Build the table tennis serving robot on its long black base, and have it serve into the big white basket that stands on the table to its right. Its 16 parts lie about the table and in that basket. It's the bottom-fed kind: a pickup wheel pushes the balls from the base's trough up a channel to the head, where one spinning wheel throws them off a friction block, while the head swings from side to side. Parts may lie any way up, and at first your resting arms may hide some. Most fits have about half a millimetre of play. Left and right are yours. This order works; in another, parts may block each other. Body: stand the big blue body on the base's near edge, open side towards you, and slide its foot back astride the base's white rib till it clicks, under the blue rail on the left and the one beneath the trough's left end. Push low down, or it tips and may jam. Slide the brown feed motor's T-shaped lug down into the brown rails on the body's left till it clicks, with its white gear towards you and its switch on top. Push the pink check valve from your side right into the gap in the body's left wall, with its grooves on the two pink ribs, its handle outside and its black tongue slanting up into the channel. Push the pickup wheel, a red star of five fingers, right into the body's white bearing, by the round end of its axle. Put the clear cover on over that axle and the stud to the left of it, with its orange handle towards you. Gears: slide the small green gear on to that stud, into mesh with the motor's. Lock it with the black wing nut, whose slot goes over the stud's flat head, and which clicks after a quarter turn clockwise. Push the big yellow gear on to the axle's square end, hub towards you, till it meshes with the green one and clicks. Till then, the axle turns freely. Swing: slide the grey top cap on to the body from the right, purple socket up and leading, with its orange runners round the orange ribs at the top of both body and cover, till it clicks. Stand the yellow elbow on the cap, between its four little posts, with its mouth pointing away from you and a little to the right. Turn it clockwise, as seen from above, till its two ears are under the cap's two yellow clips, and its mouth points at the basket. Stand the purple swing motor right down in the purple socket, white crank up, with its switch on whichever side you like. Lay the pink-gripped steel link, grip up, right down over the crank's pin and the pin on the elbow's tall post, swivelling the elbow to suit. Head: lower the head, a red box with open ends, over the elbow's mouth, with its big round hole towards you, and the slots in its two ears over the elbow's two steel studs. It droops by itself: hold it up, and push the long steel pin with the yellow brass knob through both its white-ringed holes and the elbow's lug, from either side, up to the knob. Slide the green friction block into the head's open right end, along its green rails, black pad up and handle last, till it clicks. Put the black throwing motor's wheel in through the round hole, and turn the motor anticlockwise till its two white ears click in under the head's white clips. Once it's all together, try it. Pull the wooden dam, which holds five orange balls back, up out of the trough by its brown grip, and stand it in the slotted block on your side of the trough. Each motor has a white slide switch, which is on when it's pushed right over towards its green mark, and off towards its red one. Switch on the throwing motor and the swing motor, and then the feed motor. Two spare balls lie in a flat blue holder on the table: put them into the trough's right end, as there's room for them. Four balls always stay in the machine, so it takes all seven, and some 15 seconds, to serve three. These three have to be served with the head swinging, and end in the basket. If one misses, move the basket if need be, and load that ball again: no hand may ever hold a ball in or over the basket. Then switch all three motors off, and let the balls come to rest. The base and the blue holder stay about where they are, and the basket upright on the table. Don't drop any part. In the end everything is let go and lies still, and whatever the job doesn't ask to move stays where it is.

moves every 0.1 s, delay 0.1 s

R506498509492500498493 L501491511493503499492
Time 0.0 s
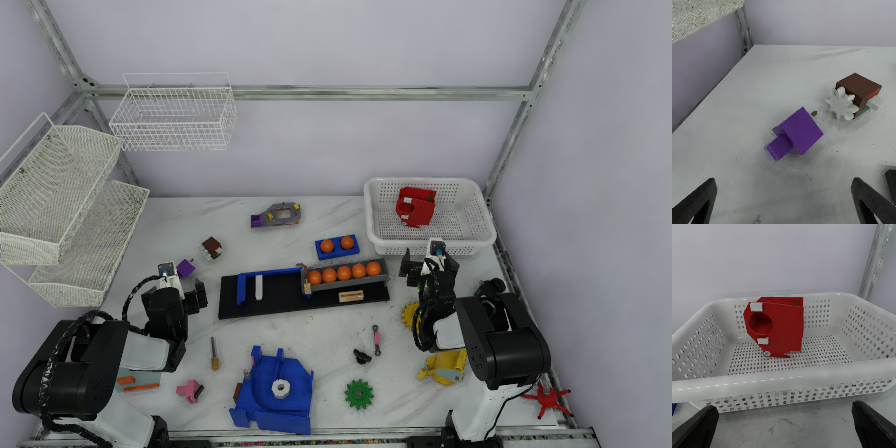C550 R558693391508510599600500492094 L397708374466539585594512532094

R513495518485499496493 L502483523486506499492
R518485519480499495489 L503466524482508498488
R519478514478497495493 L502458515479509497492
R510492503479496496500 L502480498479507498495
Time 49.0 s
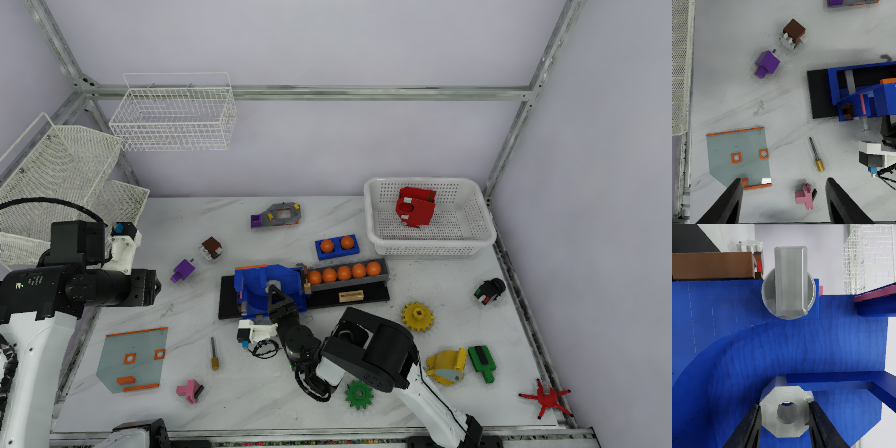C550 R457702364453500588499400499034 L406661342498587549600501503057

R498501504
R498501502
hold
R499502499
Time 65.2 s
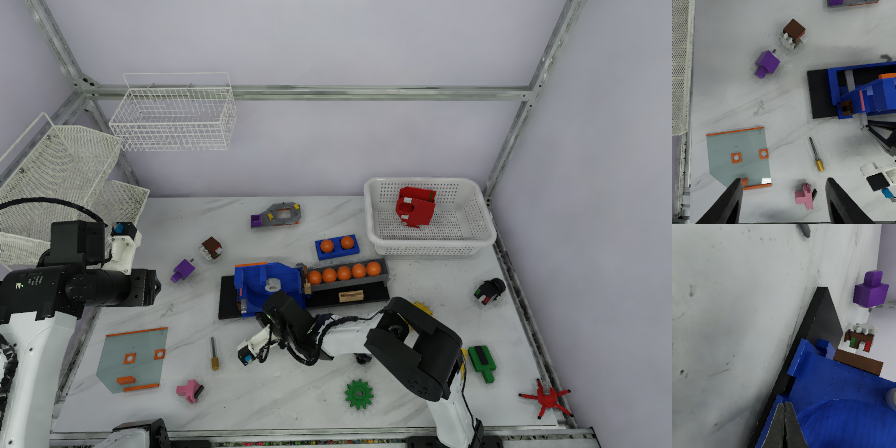C550 R451717352439565545450424541000 L406661342498587549600501503057

R499500514
R499500513
R498500511
R499501513
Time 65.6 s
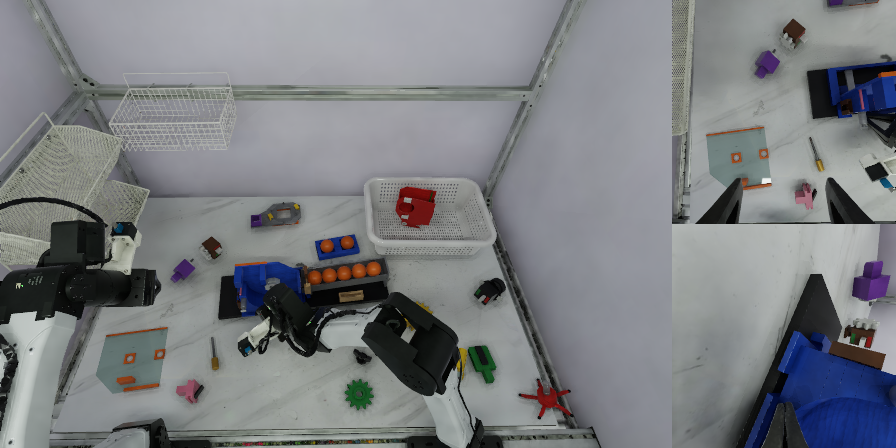C550 R451717356439565545451424543000 L406661342498587549600501503057

R500501516
R501500520
R501498522503501499500
R502497522503502499500
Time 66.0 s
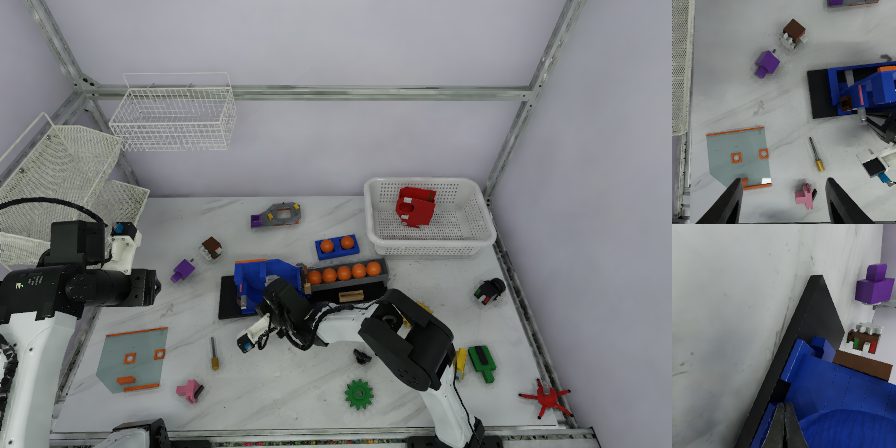C550 R449718359438566542450425544000 L406661342498587549600501503057

R502497519503502499500
R502497517503501498500
R502498515503501498500
R502497517504501499500
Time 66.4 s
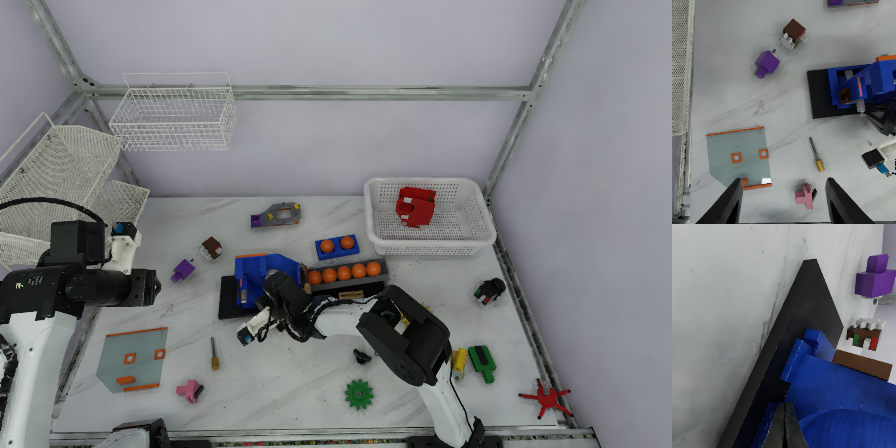C550 R449718361438567541450426544000 L406661342498587549600501503057

R503496519504502499500
R503495519505503500500
R504494519505503500500
R504494519506504500500
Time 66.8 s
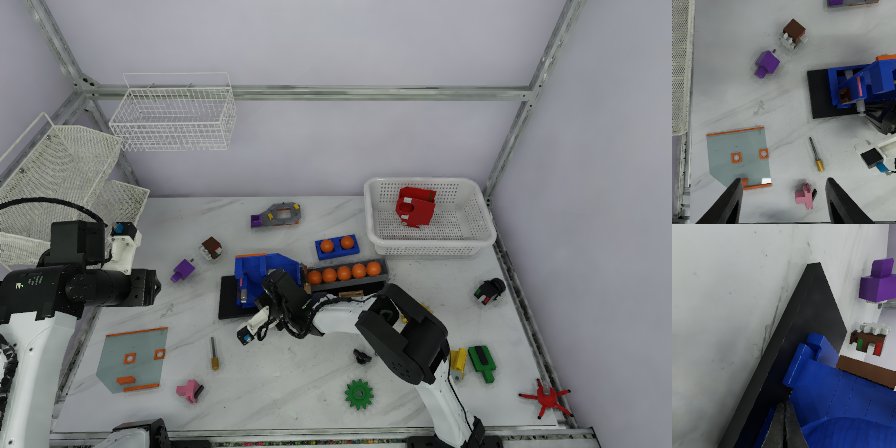C550 R448718361438568539448427545000 L406661342498587549600501503057

R504494519506504500500
R504494519507504500500
R504494519507504501500
R504494519507504501500
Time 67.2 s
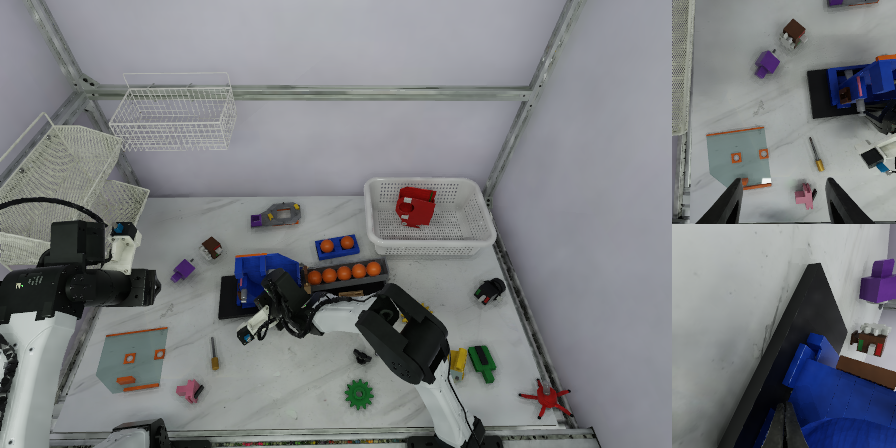C550 R448718361438569538448428545000 L406661342498587549600501503057

R504494519507504501500
R504494519507504501500
R504494519507504501500
R504494519506504501500
R504494517505504501500
R504494510504504500500
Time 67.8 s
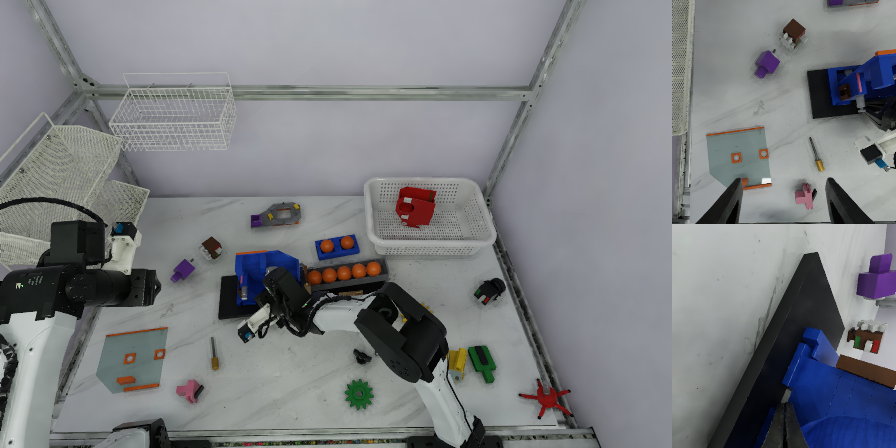C550 R449718365438567541449426543000 L406661342498587549600501503057

R502495505503503500500
R502495505502503500500
R502495505503503500500
R502494505503503500500
R502495505503503500500
R502495505503503500500
R502495505502503500500
R502495505503503500500
R502494505503503500500
R502495505503503500500
R505493497502502500500
R507491491
R508490486501501500500
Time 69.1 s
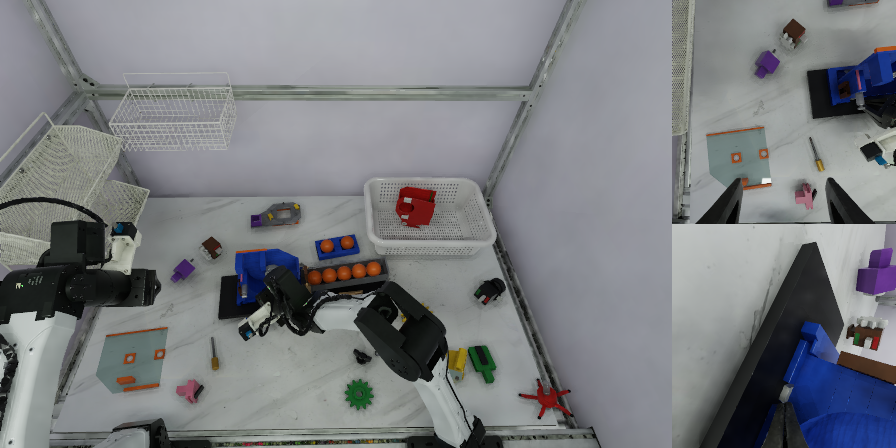C550 R449718365438566542449425543000 L406661342498587549600501503057

R509489486
R508489482
R505488479
R503487476498497501500
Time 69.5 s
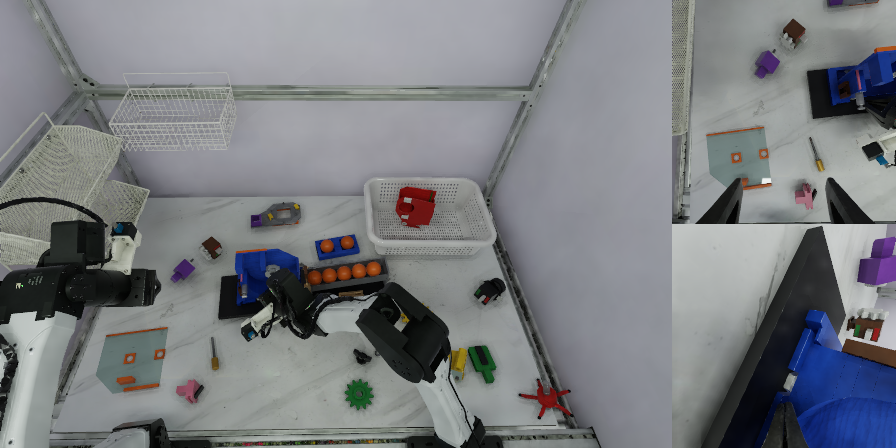C550 R451719365440566546449425542000 L406661342498587549600501503057

R501486473497496501500
R500486472496495502500
R500487472496495502500
R499489472496495501500
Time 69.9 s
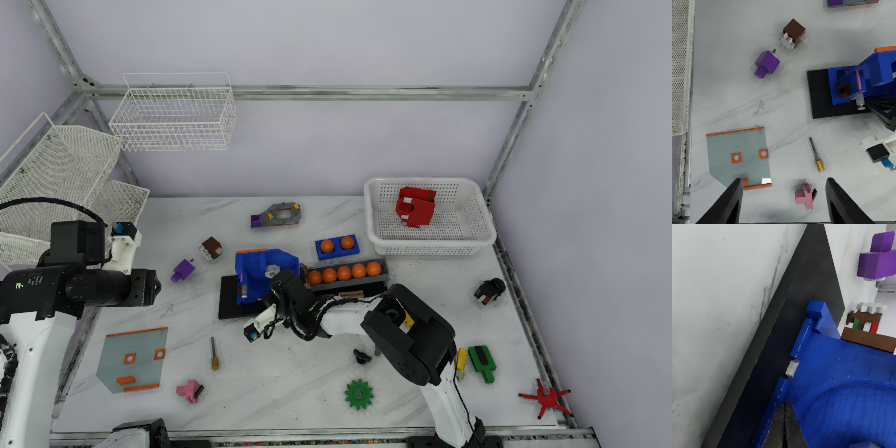C550 R453717364441566547450425542000 L406661342498587549600501503057

R497491474496495501500
R496492475496495501500
R496493475496495501500
R496493475496495501500
R496493475496495501500
R496492475496495501500
R495492476496495501500
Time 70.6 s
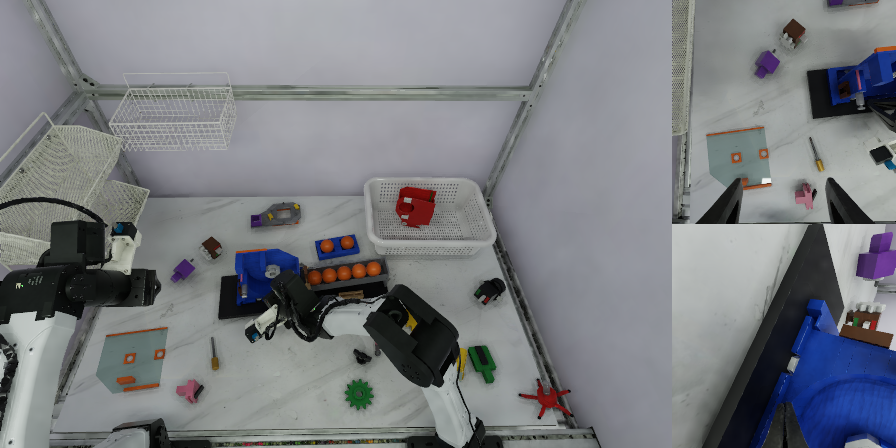C550 R454717363441566547449425542000 L406661342498587549600501503057

R495492479496496501500
R497496483496497501500
R498498484495497501500
R498498484496497501500
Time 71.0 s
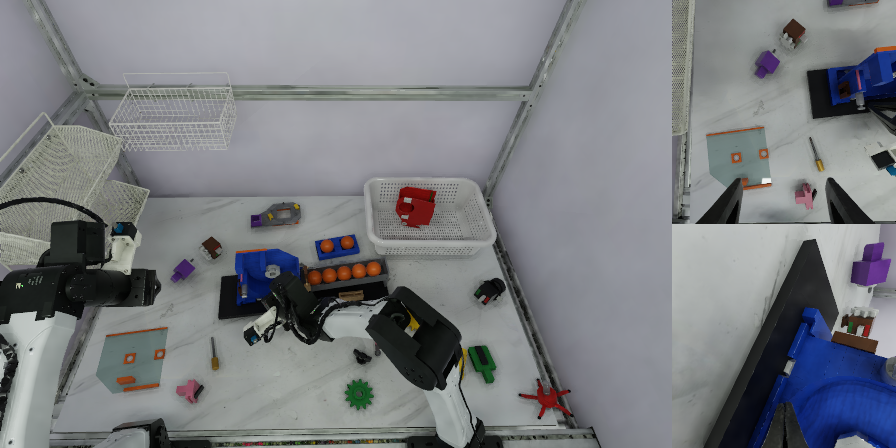C550 R454715362440565546450424541000 L406661342498587549600501503057

R498498484496497500500
R498498484496497500500
R498497484496497500500
R498497484496497501500
R498497484496497500500
R498497484496497500500
R498497484496497500500
R498497484496497500500
R498497484496497500500 L497497514498493499500
R498498485496497500500 L495494528496486498500
R500501489496497500500 L495498540495482497505
R501504494497498500500 L496506543495480498505
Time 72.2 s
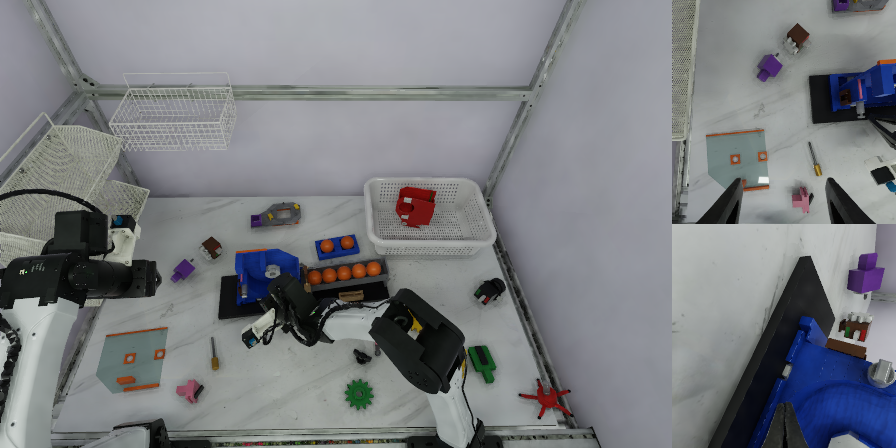C550 R453713359439565544449425542000 L405660347496588547600500508058

R502505496 L496510537496480499500
R502504498 L497510538499480500500
R501503499 L497510541501480501500
R501503499 L498512541502480501500
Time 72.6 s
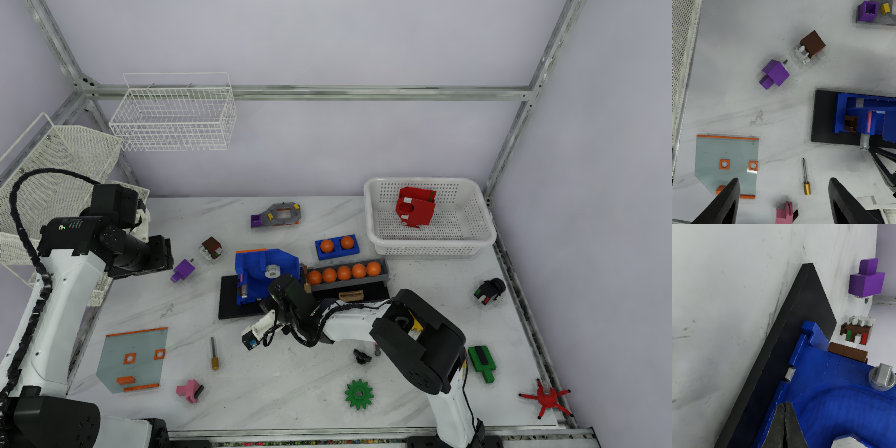C550 R453714358438566543449425542000 L405666361490592538596499527061

R501503499 L500515542502480501506
R502503499 L502517542502480502506
R501503499 L503517541503481502500
R502503499 L504519539503481503500
